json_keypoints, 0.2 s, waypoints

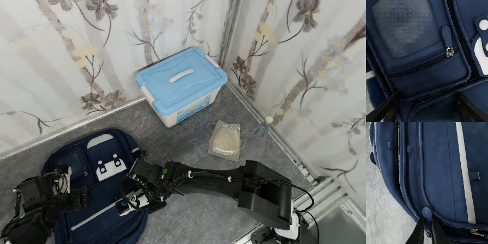R 290 70 50, -6 58 -82, 100 3 -5, 12. L 444 266 48, 44 -13 -89, -33 -94 -3, 85. Camera 145 -9 787, 44 -24 -87, -48 -88 0
{"right": {"points": [296.8, 1.2, 148.3, 273.7, 69.6, 51.1, 305.5, 70.7, 49.6]}, "left": {"points": [391.6, 281.1, 154.6, 427.0, 216.4, 46.4, 461.7, 315.3, 49.4]}}

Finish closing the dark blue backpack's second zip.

{"right": {"points": [331.2, -19.9, 150.6, 313.7, 49.4, 53.2, 341.0, 50.2, 52.7]}, "left": {"points": [383.2, 280.5, 133.8, 409.1, 216.6, 22.4, 445.0, 315.5, 23.7]}}
